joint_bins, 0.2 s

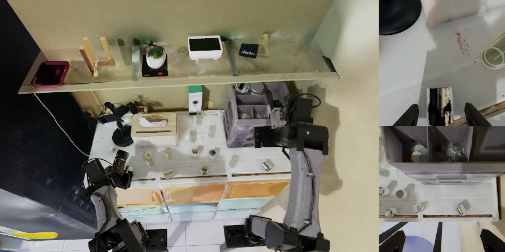R joints -13 75 99 -84 -7 -11, 274 -260 265, 50 1 -87, 0 -100 -1, 92. L joints 31 66 33 -28 30 41, 260 285 33, 61 -21 -76, -31 -95 1, 57. Camera -86 33 903, 55 -3 -84, -5 -100 0

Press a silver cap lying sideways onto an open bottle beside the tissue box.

128 128 128 128 128 128 255 126 131 125 132 127 126 155
